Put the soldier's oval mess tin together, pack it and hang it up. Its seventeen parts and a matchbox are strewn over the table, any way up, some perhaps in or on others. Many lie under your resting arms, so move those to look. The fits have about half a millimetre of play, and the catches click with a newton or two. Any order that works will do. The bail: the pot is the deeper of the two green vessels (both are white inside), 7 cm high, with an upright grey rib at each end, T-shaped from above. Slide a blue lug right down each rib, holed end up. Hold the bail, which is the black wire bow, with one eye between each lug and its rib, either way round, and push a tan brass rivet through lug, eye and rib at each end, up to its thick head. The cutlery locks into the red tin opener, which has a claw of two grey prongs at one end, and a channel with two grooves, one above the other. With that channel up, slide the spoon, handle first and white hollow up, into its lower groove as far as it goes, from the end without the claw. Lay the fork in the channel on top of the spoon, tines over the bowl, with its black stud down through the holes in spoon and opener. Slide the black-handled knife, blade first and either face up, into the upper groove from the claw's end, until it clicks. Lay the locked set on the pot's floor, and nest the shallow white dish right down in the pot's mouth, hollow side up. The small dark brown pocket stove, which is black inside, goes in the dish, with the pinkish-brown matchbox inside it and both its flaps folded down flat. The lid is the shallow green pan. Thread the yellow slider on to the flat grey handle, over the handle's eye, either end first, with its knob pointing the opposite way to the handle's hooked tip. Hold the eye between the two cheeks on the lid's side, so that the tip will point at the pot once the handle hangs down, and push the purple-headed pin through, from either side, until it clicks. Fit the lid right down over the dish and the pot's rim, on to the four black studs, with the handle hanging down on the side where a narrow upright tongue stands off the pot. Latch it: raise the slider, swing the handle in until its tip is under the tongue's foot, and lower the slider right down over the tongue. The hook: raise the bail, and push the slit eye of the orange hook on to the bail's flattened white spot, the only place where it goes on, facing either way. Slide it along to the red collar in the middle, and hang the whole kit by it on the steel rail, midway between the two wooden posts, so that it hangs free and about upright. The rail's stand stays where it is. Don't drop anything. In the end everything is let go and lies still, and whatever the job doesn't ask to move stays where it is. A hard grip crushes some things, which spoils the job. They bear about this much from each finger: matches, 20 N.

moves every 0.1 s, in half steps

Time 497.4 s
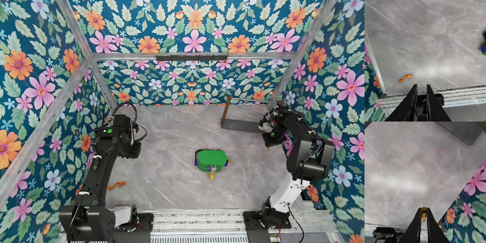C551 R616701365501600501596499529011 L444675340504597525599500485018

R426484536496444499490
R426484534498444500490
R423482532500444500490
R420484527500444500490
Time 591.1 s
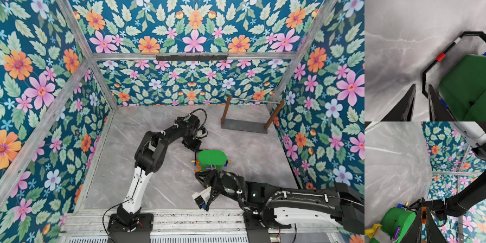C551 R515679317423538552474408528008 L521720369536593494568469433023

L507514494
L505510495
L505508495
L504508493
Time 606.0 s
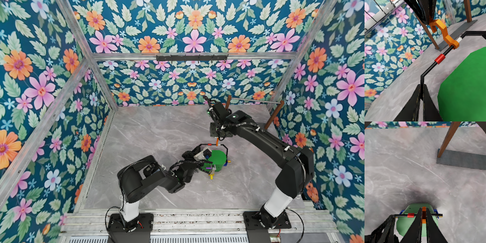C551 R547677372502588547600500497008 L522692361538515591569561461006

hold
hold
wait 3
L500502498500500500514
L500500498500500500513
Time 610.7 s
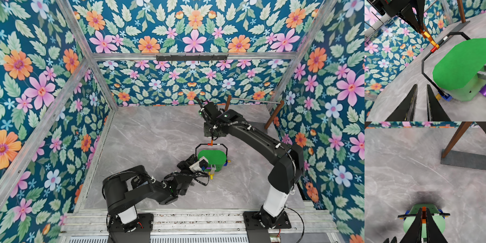C551 R540677372504588548600498497008 L516690347537516591569561461018

R493498497
R493498497
R493498497
R493498497
R494498499
R494498499
R494498499
R496498499
R496498499
R496498501
R496498501
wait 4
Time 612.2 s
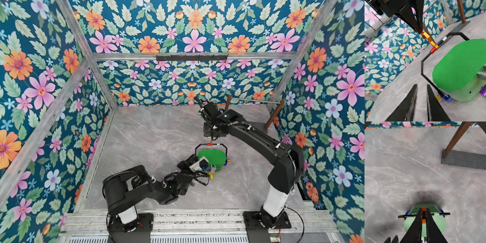C551 R539677372503588547600499497008 L516690347537516591569561461018

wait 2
L471494501487492497500
L441488501474484494500
L443486501474484494500
L428488498468480493500
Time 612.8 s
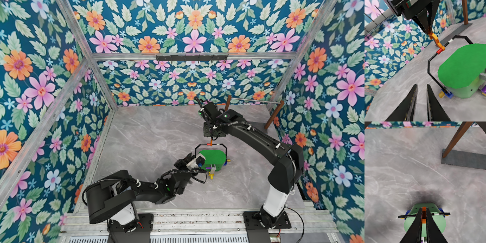C551 R539677372503588547600499497008 L512685346535521591573555460018

L415512497457478500500
R500490482514500499494 L400514495449474502500
R500478463529500499494 L395506492446474498500
R504472446541500501494 L396514487442476499500
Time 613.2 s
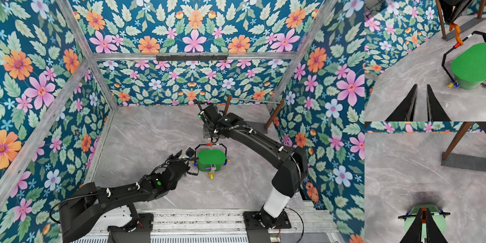C551 R539675369502584555600499498008 L499681347525536590581544460018

R506468437545502500494 L393526482439476502500
R509476442548506501494 L394530476438478500500
R509482451549508501494 L397526471438478500500
R509486453550510503494 L398520466438478498500
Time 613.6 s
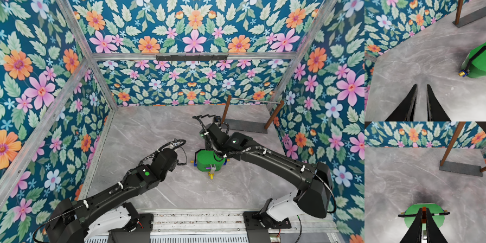C551 R538670357500569572600499501007 L483680348514557581587532463018

R509488453550510503494 L400512466439478496500
R509488461546510504494 L401510464439480494500
R509488467540510505494 L404508459440480491500
R509484486528510506494 L409506455440482491500
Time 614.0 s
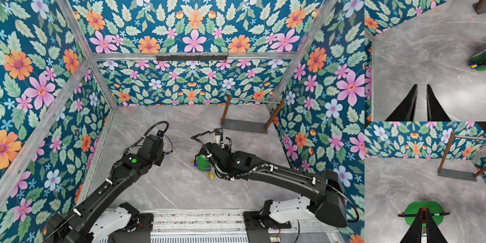C551 R538669349500554584600498501007 L467677347505575566594520471018

R510480498518510506494 L415506454440484489500
R510474506512510506494 L418508456438486490500
R508470506512508506494 L424506454440488489500
R508470506512508506494 L453508456455496492500
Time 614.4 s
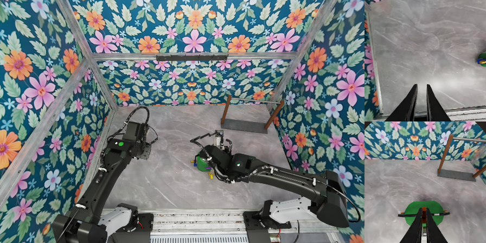C551 R538669348500552585600499501008 L452676346501589546598509481018

R508466506512508506494 L462506453461498491500
R508464508512508506494 L465504455463498492500
R508462508512508506494 L461498466467494491500
R509460510512508506494 L466498469471494492500
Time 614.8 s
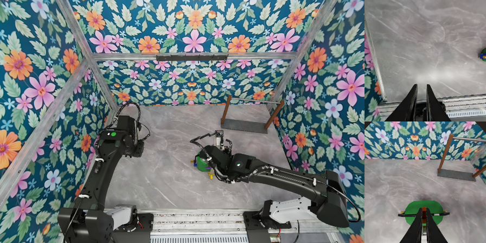C551 R538669348500553585600498501008 L445675344502594533599504485018

R509460510512508506494 L482502467478498493500
R509452510512508506494 L495502470485502495500
R509446510514508505494 L502502473489504496500
R509440512515510505494 L503500479491502496500
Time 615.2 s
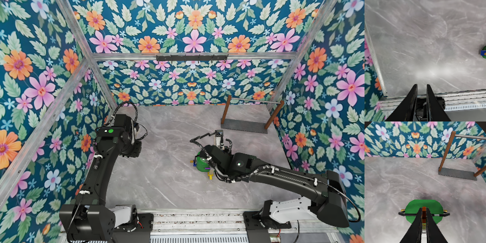C551 R538669347499555584600499502008 L444675343502596528599502485018

R512434516518510506494 L502500481493502496500
R514428517520512506494 L502500483493502497500
R517422519522514505494 L501500485
R518422523524514505494 L500500490
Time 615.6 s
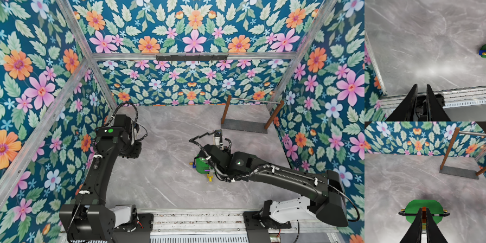C551 R537669346497559581600498504008 L444676341503597525599501484018

R520422524526516506494 L499498496
R522422526528516506494
R523422528528518506494
R523422528528518506494
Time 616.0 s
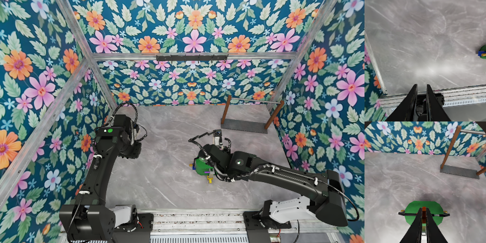C551 R536669345497560580600498505008 L444675340504597524599500484018

R523422528530518505494
R523424528530518505494
R523430528530518505493
R524438525528518504494
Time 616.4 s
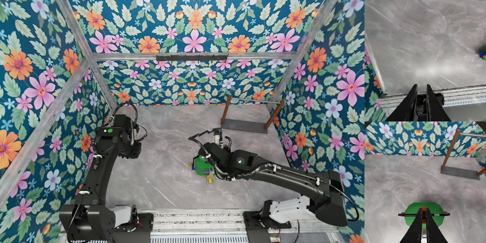C551 R535666346496558581600501505008 L444675340504597524599500484018

R528446524527518502494
R529454520525516500494
R526462516520514499494
R521472511516512498493
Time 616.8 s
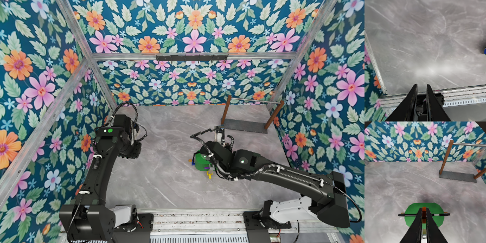C551 R537661348497552585600502502008 L444675340504597524599500484018

R516486509512510497494
R510496506505506497494
R507500504
R502502501
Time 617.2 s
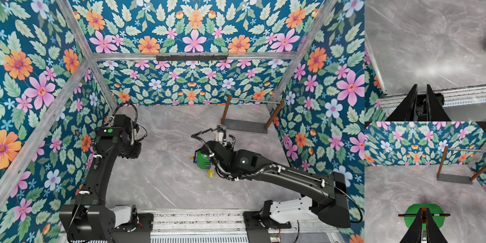C551 R538659348500549587600501499008 L444675340504597524599500484018

R502504501
R500504500
R500504500
R507504503
R512504506500502498494
R521504510
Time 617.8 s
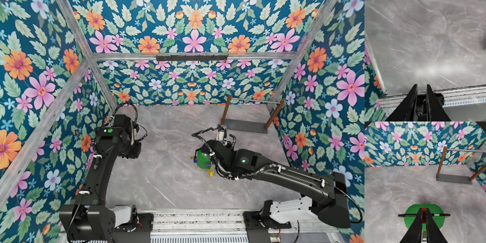C551 R539659349501549587600501498008 L444675340504597525599500484018

R527504510
R536504512498500499493
R540508513497500497493
R543514517495498497494
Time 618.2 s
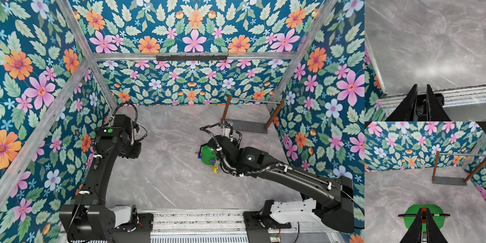C551 R547656353506546589600502492008 L444675340504597525599500484018

R543520517493496496494
R544522521491494498494
R544520523489492498493
R541518525490488502494
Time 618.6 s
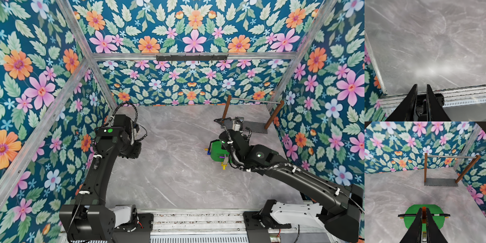C551 R559656357514546588599498485008 L444675340504597525599500484018

R537516526490486502494
R531516526493484504494
R527516529493484504493
R524514531493482506494
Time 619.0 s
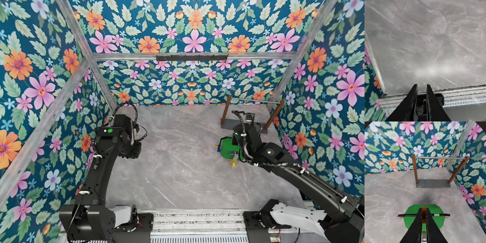C551 R570656361519547586598496481008 L444675340504597525599500484018

R520512534496480507493
R517508539498480509493
R514504542498478511494
R511500549500478510493
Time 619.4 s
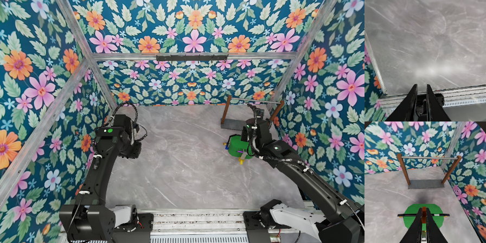C551 R584657365524550583597493476008 L444675340504597525599500484018

R507498556503476512494
R499494566505474511493
R493494578505474511494
R487490587507472513493
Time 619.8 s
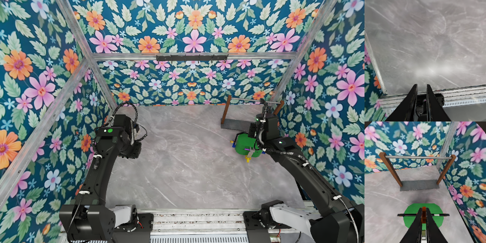C551 R594660371528554580596491473008 L444675340504597525599500484018

R484476592511472514494
R480460599516470515493
R477450604520470516494
R474448609522470515493
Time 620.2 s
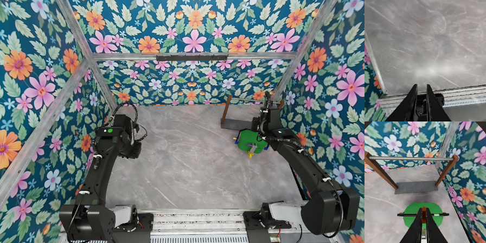C551 R600662380528557577596490472008 L444675340504597525599500484018

R474452611522472515493
R474454607522472513493
R472456599522472513493
R465456578522472513493
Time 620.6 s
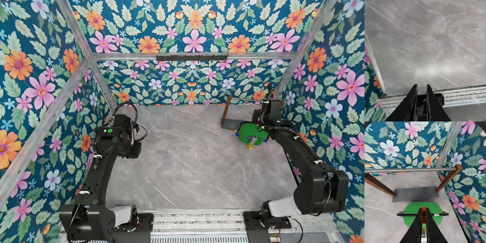C551 R604662391528557577595491472008 L444675340504597525599500484018

R463454570522472513493
R462454566522472513493
R463454568522472513494
R460456559522472513493
